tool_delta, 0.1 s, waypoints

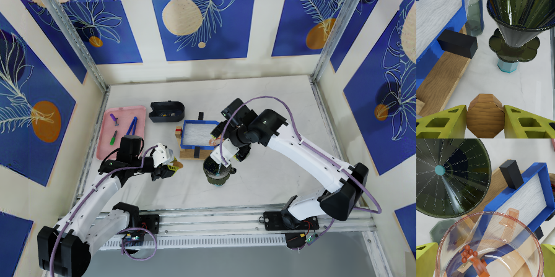R 22 698 393, -42 87 24, -69 -48 54, 82. L -164 779 358, 81 54 23, 27 0 -96, 28. Camera 935, -4 86 52, 100 5 0

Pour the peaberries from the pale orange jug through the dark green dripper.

R499498498498498501487 L500500500500499499489
